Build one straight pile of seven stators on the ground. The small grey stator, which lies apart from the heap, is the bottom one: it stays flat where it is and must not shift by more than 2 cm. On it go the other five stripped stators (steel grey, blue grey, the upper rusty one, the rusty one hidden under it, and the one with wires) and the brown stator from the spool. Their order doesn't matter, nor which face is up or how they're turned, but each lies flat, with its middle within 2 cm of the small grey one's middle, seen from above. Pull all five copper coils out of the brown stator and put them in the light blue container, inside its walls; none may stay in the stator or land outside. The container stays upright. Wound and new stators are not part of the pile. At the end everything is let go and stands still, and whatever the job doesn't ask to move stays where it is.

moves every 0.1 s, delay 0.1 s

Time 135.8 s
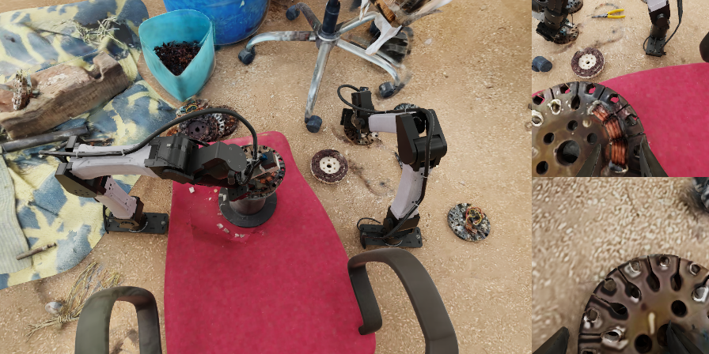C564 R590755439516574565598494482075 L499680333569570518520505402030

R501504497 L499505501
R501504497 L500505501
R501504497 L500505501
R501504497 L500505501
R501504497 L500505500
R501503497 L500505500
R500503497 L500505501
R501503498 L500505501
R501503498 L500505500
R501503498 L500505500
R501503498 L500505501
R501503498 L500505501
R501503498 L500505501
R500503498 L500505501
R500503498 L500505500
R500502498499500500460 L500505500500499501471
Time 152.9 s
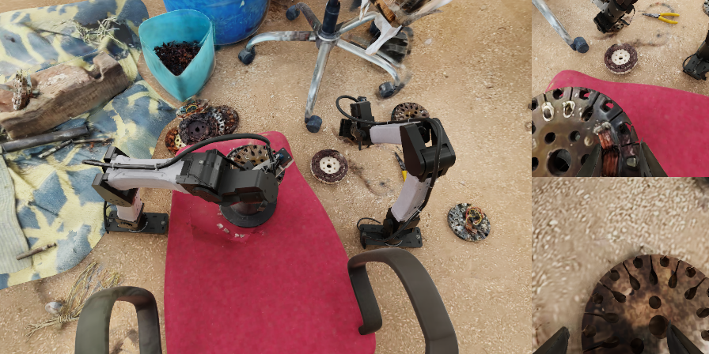C564 R586756427512576565599495488075 L505681335553570547559509420029

R500508503 L491501501
R500507503 L492502500
R501507502500501499500 L491504500
R501507501 L492505499
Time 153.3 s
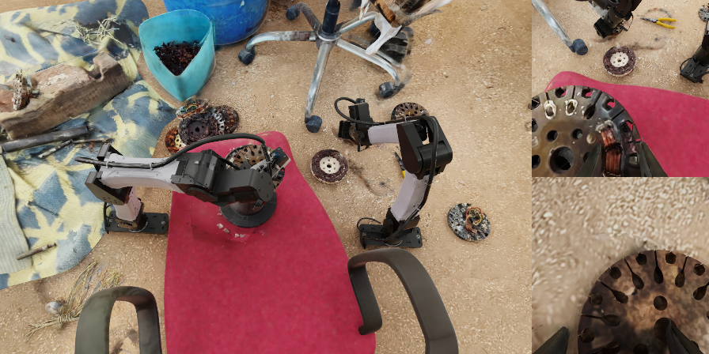C564 R585758427512576564599494488075 L504680335556568547559507420029

R501506501 L492504500
R501506501 L493504500
R501506501 L493504499
R501506501 L493504499
R500506501 L493504499
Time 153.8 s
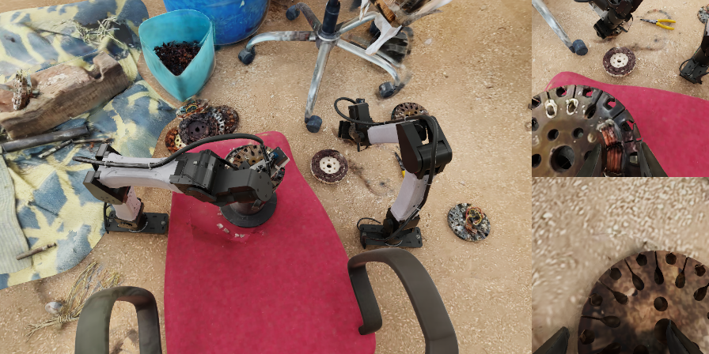C564 R585758427513576564599494488075 L504680335556568547559506420029

R500505500 L494504499
R500505499 L496504499
R500505499 L498504499
R500505499 L498505499
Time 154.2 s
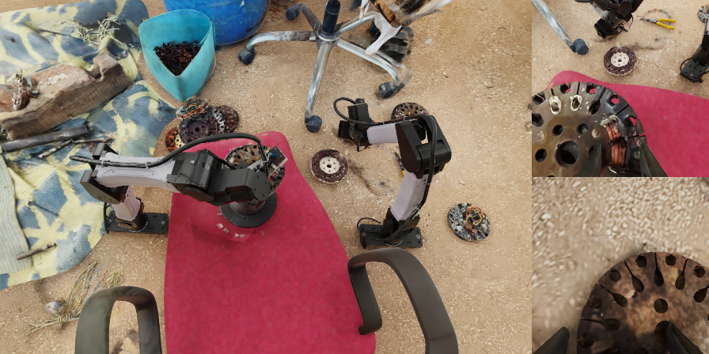C564 R585758427514575565599493487075 L503680335556568547559506420029

R500504499 L499504499
R500504499 L499504499
R500504499 L500504499
R500504499 L500504499
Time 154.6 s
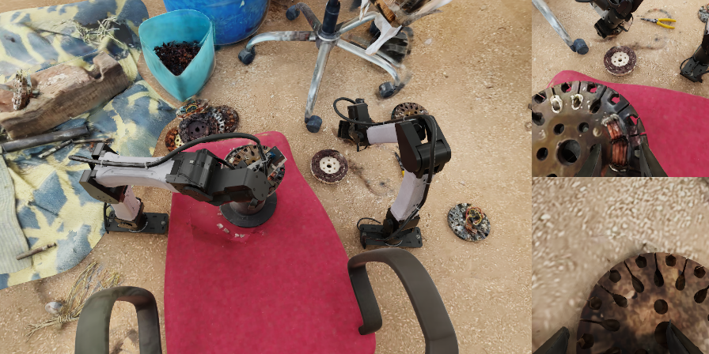C564 R586758428514575565599493487075 L502680335556568547559506420029

R500504499498500501460 L500504500500500501471
R500503499498499501460 L500504500500500501471
R499503497498500502460 L501504499500500502487
R498502497498500503460 L500504500500500502487
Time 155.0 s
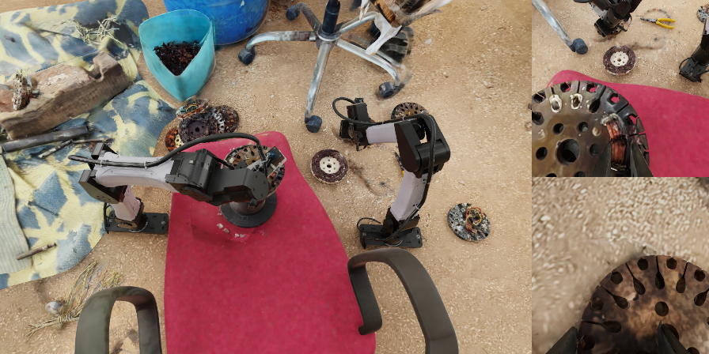C564 R586758428515574565599491488061 L502680335557568546559506420014

R498499497499500503460 L501501499500500501487
R498497498 L502499499
R498495498 L502496499
R497492498 L503493499
R497490498 L504490499
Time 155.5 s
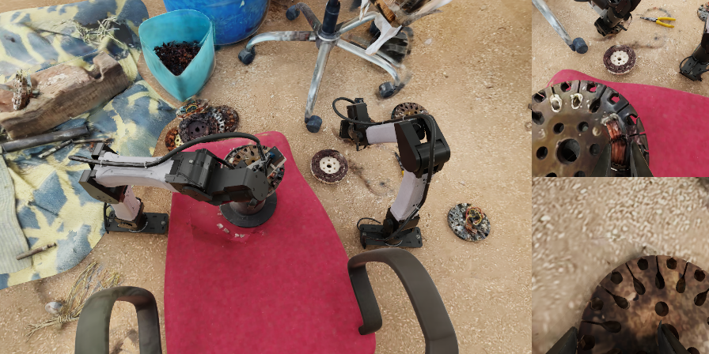C564 R586758428515575565599491488061 L502680335556569546559506419014

R497487498 L505486499500500498490
R498483499 L505481499499500496490
R498479499 L506475500500500494490
R498472500502500503490 L506472500500500493490
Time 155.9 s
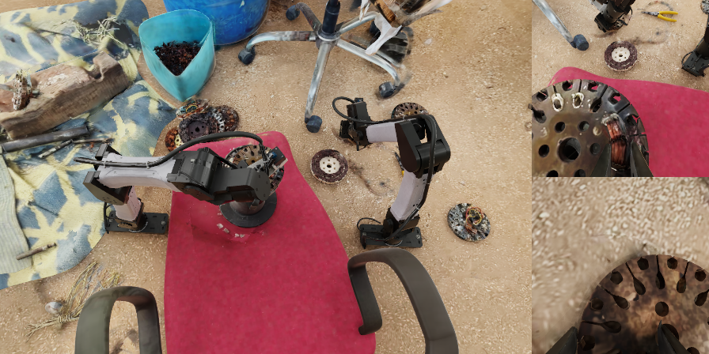C564 R585758427515576563599491488061 L502680334553571546558508419014

R498465502503500502490 L507470501500499492490
R498462506505500502490 L508477501500499492490
R498459510508500502490 L509485501501499494490
R498457513509500502490 L508489501501499495490
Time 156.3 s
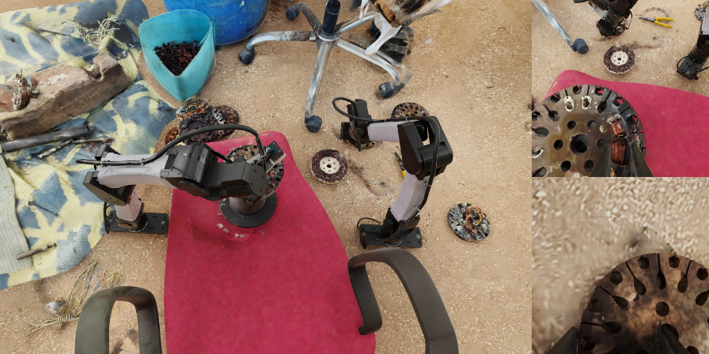C564 R585758424514581557599490489061 L501675334555570545558506419014

R498455515510501502490 L508489501501499495490
R498454517511501502490 L508489501501499495490
R498454519513501502490 L508489501501499495490
R498454520513501502490 L507490501501499496490
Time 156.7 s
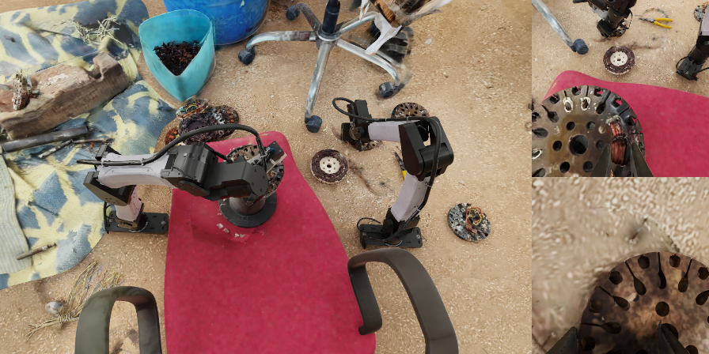C564 R585758422514583554599490490060 L502674334556570545558505419014

R498454520513501502490 L505492502501499497490
R498454520514501502490 L503494502502499497490
R498454520514501502490 L501497502
R498456520514501501490 L499499502
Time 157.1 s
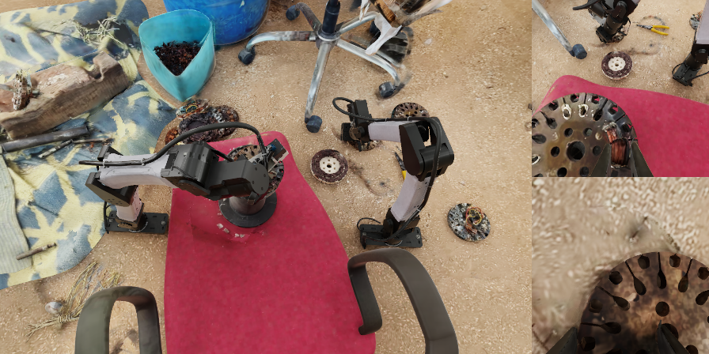C564 R585758422513583554599491489060 L503672334558568545559503419014

R500458520513500500490 L498501501
R502462519512501499490 L498502500
R502470516510500498490 L498502499
R504482511506501497490 L498502499
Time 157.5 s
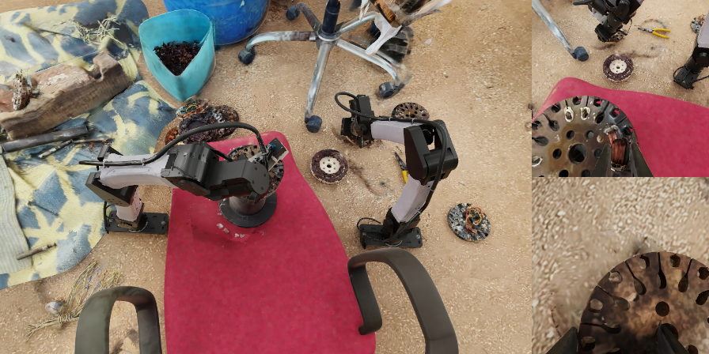C564 R584750425510580560599495489060 L504672335558567546559504420014

R504493505503500497490 L498499500
R503500501 L498498500
R502501500 L498497500
R501502500 L498497500
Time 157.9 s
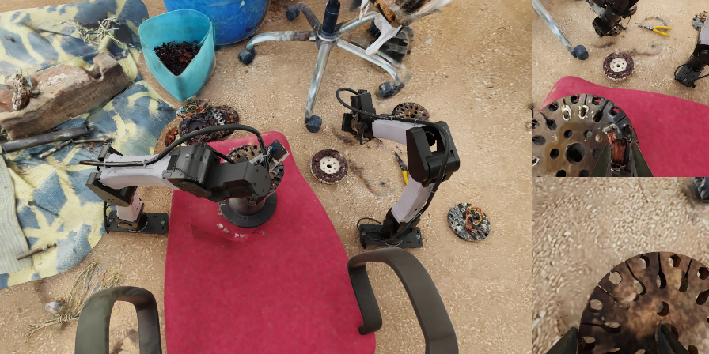C564 R584747427512577563599494488060 L504673334557567546559505420014

R501503499 L498497500
R501503499 L498497500
R501503499 L499497500
R501503498
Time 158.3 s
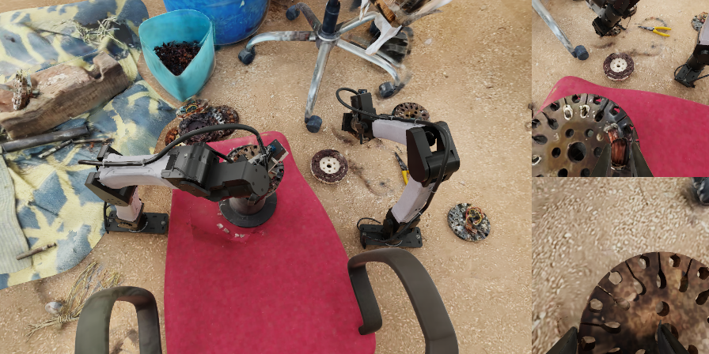C564 R584746427512576563599494489060 L503672334558567546559505420014

R500503498
R500503498
R500503498
R501500498 L496500509
R502497499 L492500517500498500490
R505492499499501500490 L483500536500497500490
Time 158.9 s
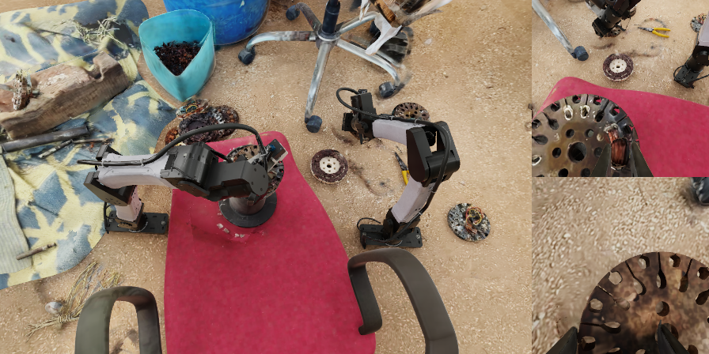C564 R585746427512576563599494488060 L503672335558567546559504419014

R506487500 L477500552500495500490
R508480502499501500490 L469502565501495501490
R508471508 L467504568501496501490
R511464512503501502490 L466509569501497502490
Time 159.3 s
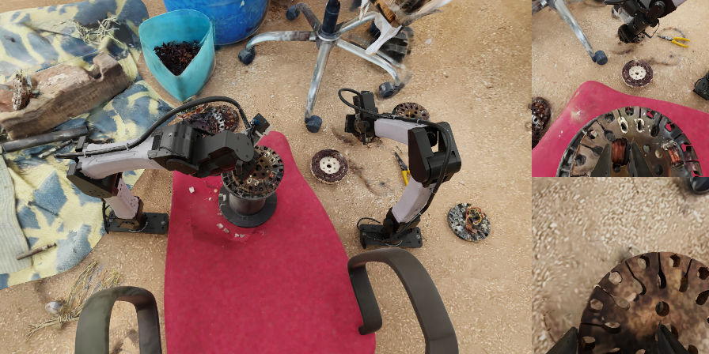C564 R588747425515579559599491487060 L494670353556564552566503425014

R514463514504501502490 L467512568501497503490
R521468513502502502490 L469516566500498504490
R525474512501502502490 L471518565500499503490
R530481511500502502490 L471520565500500503490
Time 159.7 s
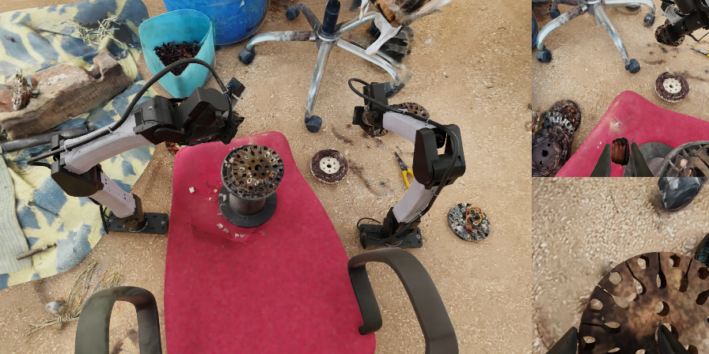C564 R595740428517579559598491483060 L481671379551561560574503433014

R532485511500502502490 L471520565499501503490
R532488512499501502490 L472521564499501502490
R532491513498501502490 L473522563499501501490
R531495514497501502490 L474526562498502501490
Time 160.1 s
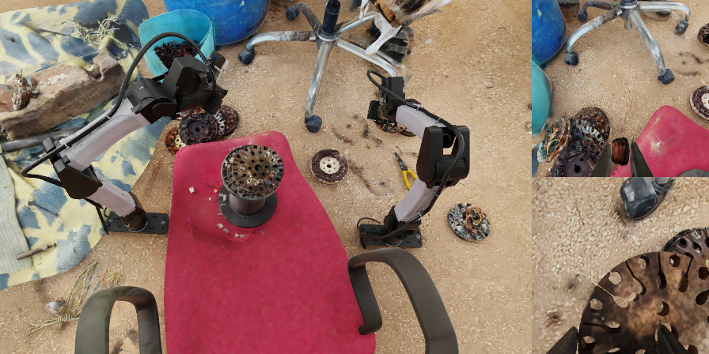C564 R609736430521580557597491476060 L468674403546559566580504440014

R531501514496501502490 L476529564498501501490
R531507513495501503490 L478534567496501502490
R531509512495501503490 L478539568495501502490
R530508512495500503490 L477535569496501501490
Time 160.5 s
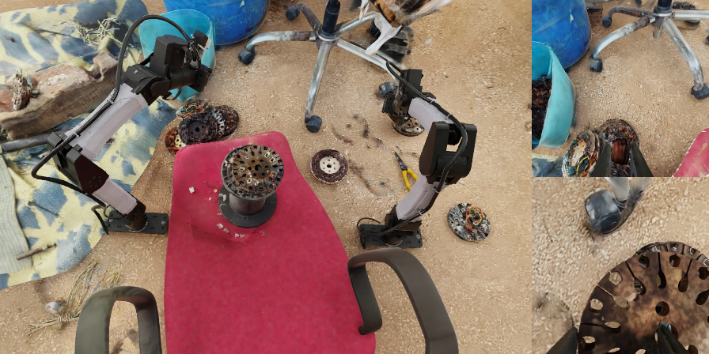C564 R622734433525581554595490471060 L456679426541557571585505447014

R527507513496500503490 L477525570499500499490
R521511514497499503490 L477517571501500497490
R515517514497499504490 L476515572501499497490
R506523512497498504490 L475518573500499497490
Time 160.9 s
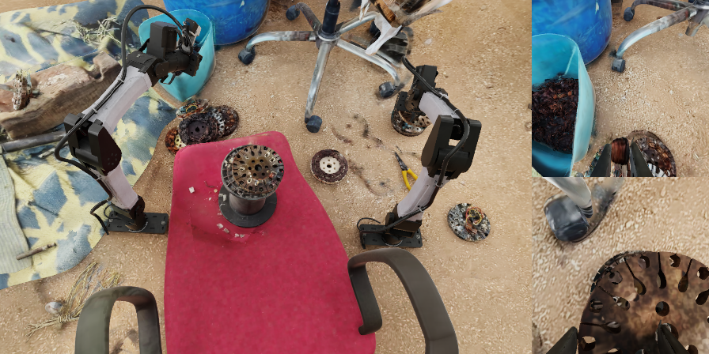C564 R633735435528582550594488467060 L445687450536558573588505452014

R500525512498497504490 L475520574501499497490
R496523512499497504490 L474522574501498497490
R495522511500497504490 L474524573500498497490
R494522507499497504490 L479537567498499497490
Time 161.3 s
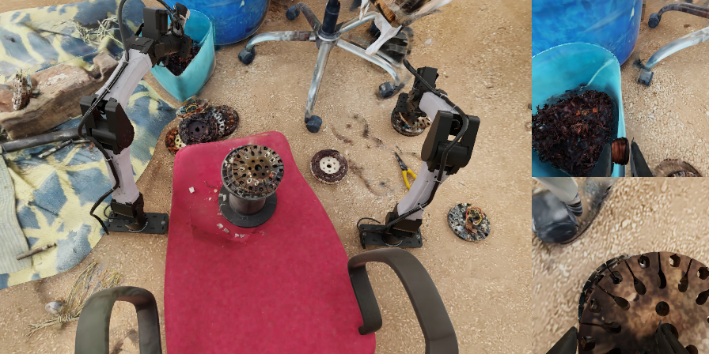C564 R636740438528583549594488467060 L434692474532556576591505459014

R494523505498497504490 L484553559495499498490
R493522501497498504490 L494571543491501499490
R493521500496498504490 L502581530489502500490
R493519499496498504490 L506575519489502500490
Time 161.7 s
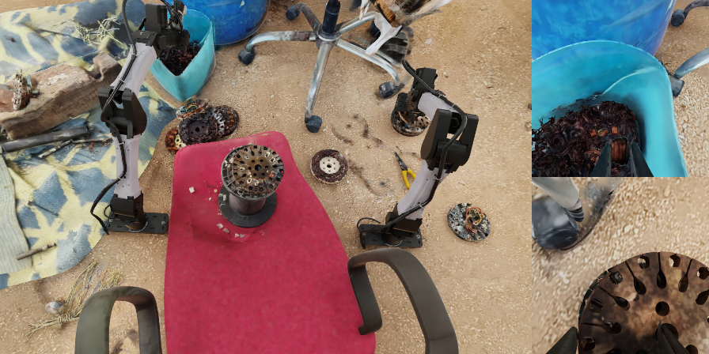C564 R636741440528582551594488467060 L428707492529559576593503462014

R493518499497498504490 L506564515490502500490
R493517499497498504490 L505547511493502500490
R493517499497498504490 L504536509495502499490
R493516498497498504490 L502525505496502499490
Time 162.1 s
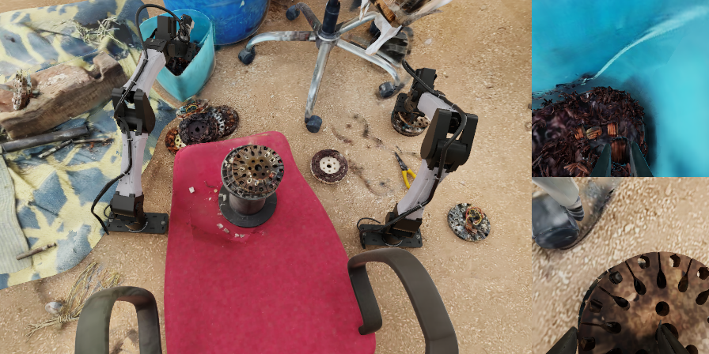C564 R636743440527582550594489468060 L429725497528566570593501462014

R495511498498499503490 L501518504497502499490
R496505498 L500515502498502499490
R498502498 L500515502498502499490
R499501498 L500516501497502499490
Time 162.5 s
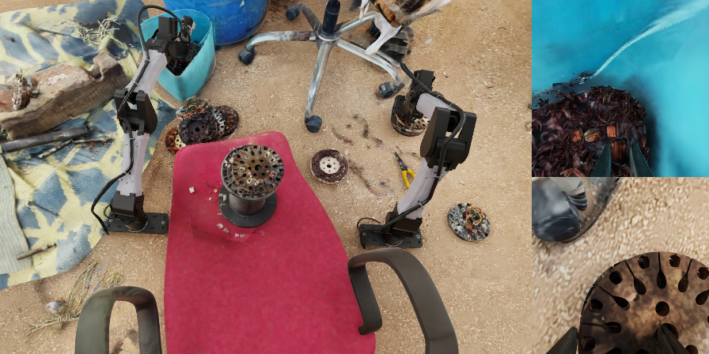C564 R635746440524584549595491469060 L429726498528566570593501462014

L500516501497501498490
L501515501497501498490
L502511500
L501505500
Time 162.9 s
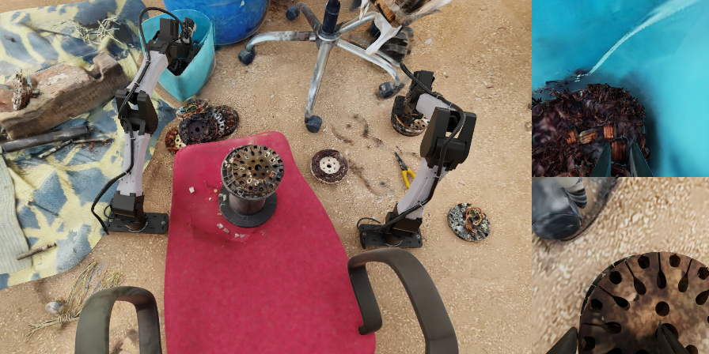C564 R635746439524584549595491469060 L430729498529567568592500461014

hold
L500496500
L499497501
L499497500
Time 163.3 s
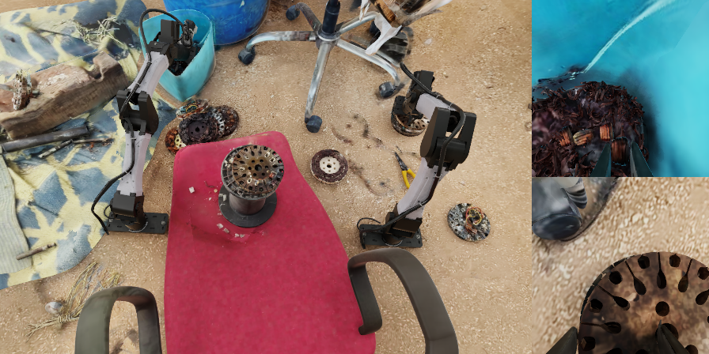C564 R635746439524584549595491469060 L431731498530568567592499460014

L499498500
hold
hold
R497498500500500500516 L499500500500500500520
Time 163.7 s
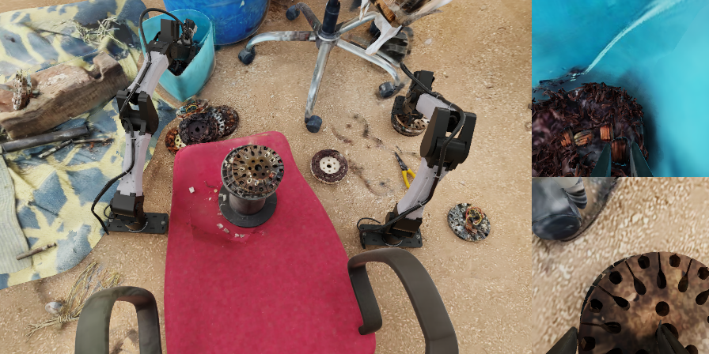C564 R635746439524584549595491469060 L431730498530567567592499460014

R495496501500500500516 L499499500500500500520
R496492501500500500514 L498490498501500500515
R493495499498499502500 L497481496503500500500
R492499498496499503500 L495460491506500499500
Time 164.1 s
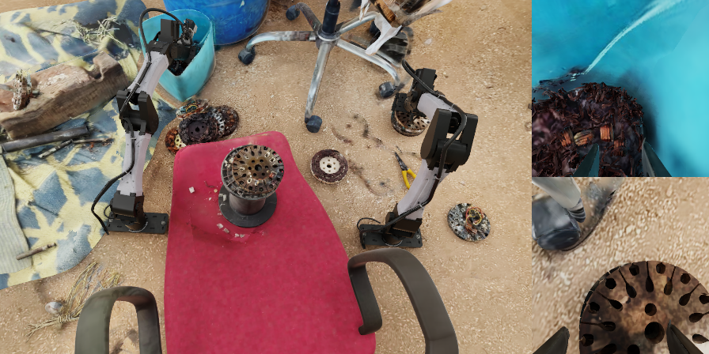C564 R636741440527581552594489467075 L431730498530568567592499460033

R491500497496499504500 L493436487509500498500
R492495498496499504500 L495407480513502497500
R492491499496499503500 L498392475516504497500
R492487500497498503500 L508404458514510498500
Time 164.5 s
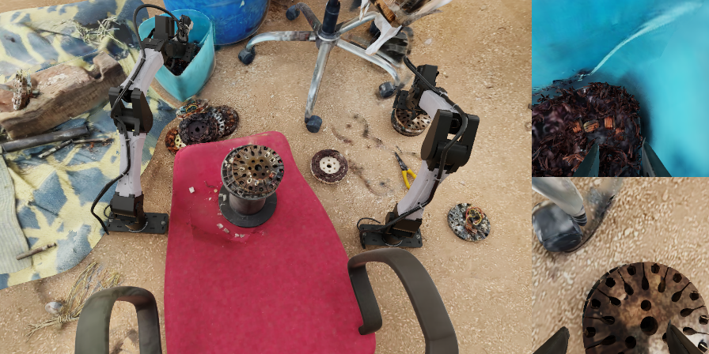C564 R636738440527582551594489467075 L429719493531565570592499460033

R492485500498498503500 L518424445510515499500
R492488499497498504500 L529450433505521502500
R492490499497498504500 L537465428503525503500
R492496499496498504500 L545473423502529504500
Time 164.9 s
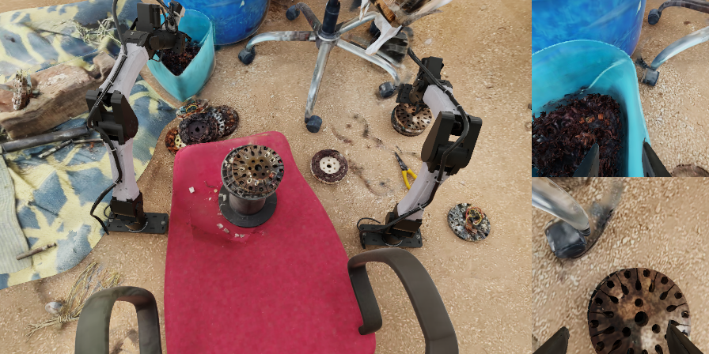C564 R636730440528581551594489467075 L432696478540558571587501450033

R492500498496498504500 L546475420502530504500
R492505498496498504500 L544473420503530503500
R492508498496498504500 L542471420503529503500
R492510498496498504500 L541472419503529503500
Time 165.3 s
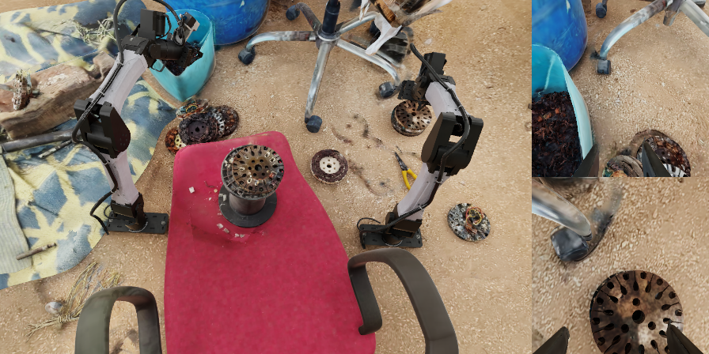C564 R636726441528581552594489467075 L445690454556562556570501428033

R492510498496498504500 L541473420504529503500
R492510498496498504500 L540475420504529502500
R492510498496498504500 L538476420503529502500
R492509499497498503500 L537477420503529502500
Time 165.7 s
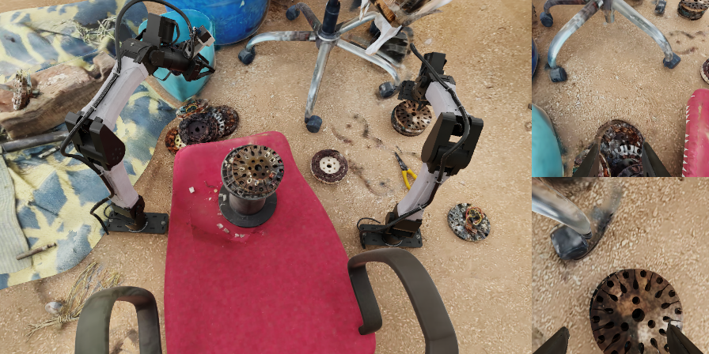C564 R636726440528582551594489467075 L459683430567564537547502412033

R494509500498499503500 L537475421503529501500
R495509501498499503500 L537471423505528500500
R497508500 L537466423506528498500
R498508501 L535466422506528497500
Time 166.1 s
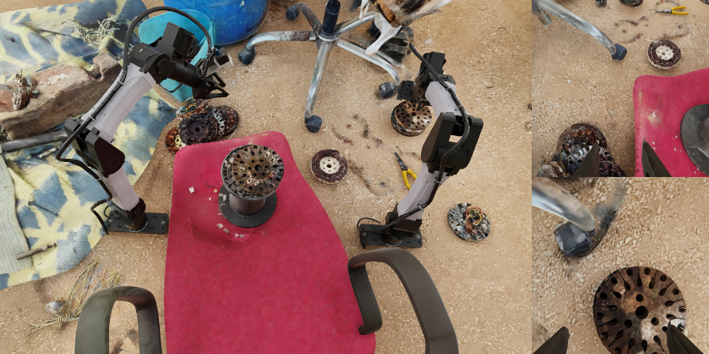C564 R634727440526582551594490468075 L472681405571569514520498402033

R499508500 L534469421506528497500
R500508500 L533474421505527497500
R500506500 L533479422504527497500
R500503500 L533485423503527497500
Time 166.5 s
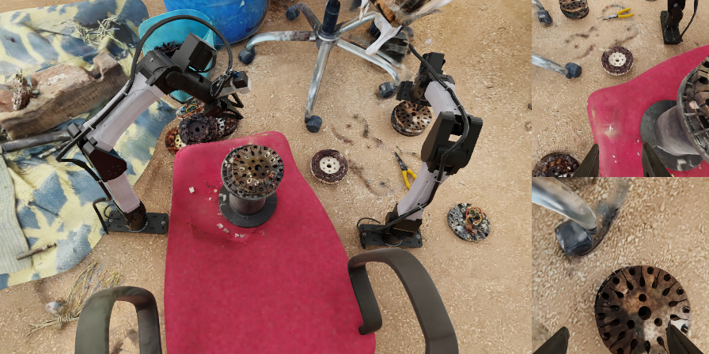C564 R634728440525583550594491468075 L485675380572569494492500400033

L535491425502527498500
L535498428500526500500
L534500430500525501500
L528503440500519501500
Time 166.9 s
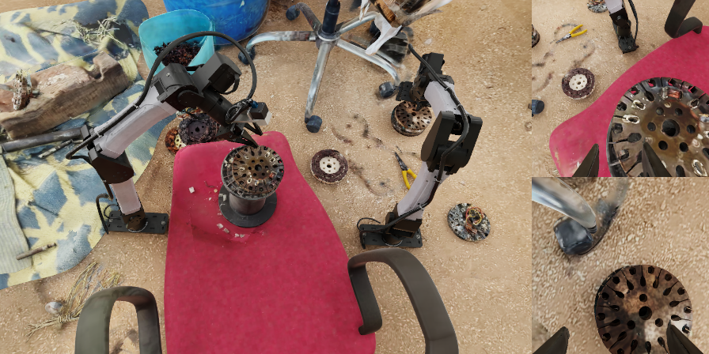C564 R634729440524583549594491468075 L497672356568569474464500407033

L523505448500515500500
L515506463500509501500
L512506474500504502500
L508503486
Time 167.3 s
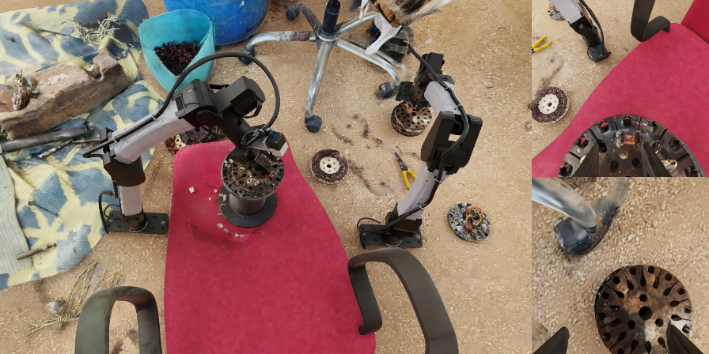C564 R634729440524584549594491468075 L504675339561570463450498414033

L505501494
L504499498
L504498498
L503498498
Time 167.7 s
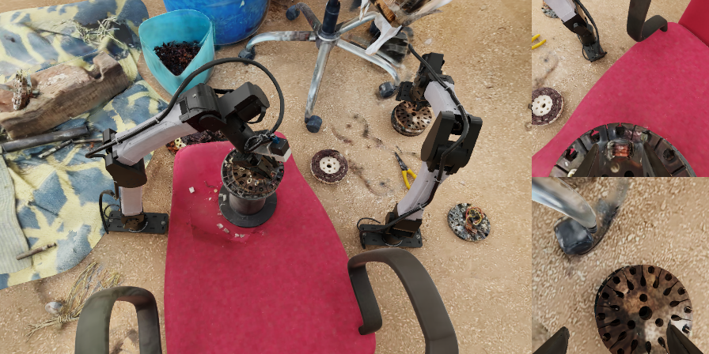C564 R634729440524583549594491468075 L505676337559571462450496414033

L503498498
L503499498
L502499499
hold
